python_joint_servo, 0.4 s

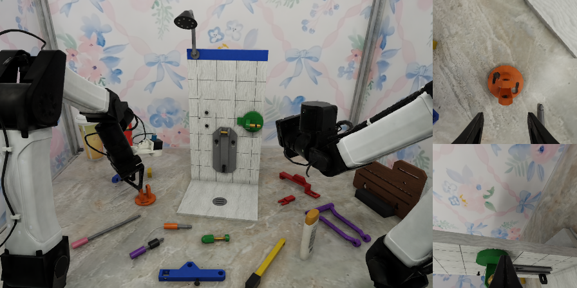R joints 23 74 30 39 15 77, 386 -183 225, 99 14 -9, -5 -26 -97, 0. L joints -6 102 74 -51 12 48, 358 234 75, 15 -22 -96, -82 -57 1, 49. Camera -317 18 484, 92 -2 -40, -2 -100 1
right.servo_j([0.404, 1.293, 0.530, 0.681, 0.269, 1.343])
right.gripper.move(0.000)
left.servo_j([-0.105, 1.786, 1.285, -0.889, 0.205, 0.830])
left.gripper.move(0.049)

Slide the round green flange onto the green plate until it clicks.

right.servo_j([0.341, 1.283, 0.560, 0.640, 0.079, 1.280])
